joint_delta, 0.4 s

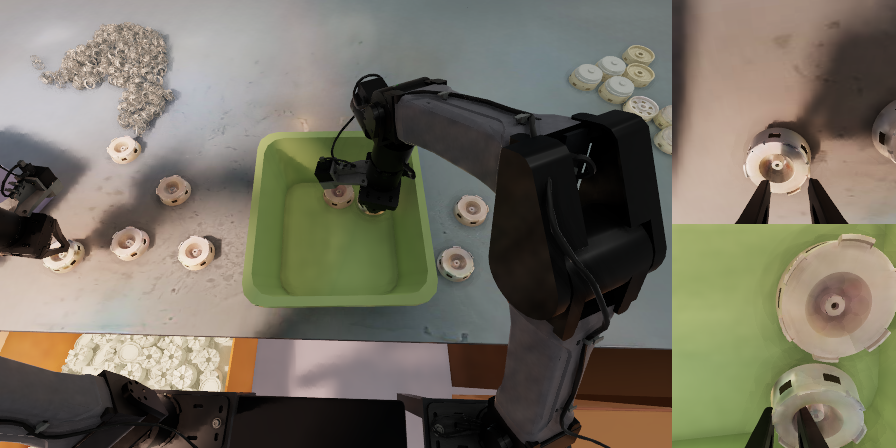R joints 23 123 93 -59 -3 -58, 370 -75 35, -1 7 -100, 99 -16 -3, 18. L joints 44 105 72 -48 4 47, 263 497 52, 13 5 -99, -5 -100 -6, 30. Camera 63 -16 578, 43 2 -90, 3 -100 -1

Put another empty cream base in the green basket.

R500542544501499500486 L500546492503501499501
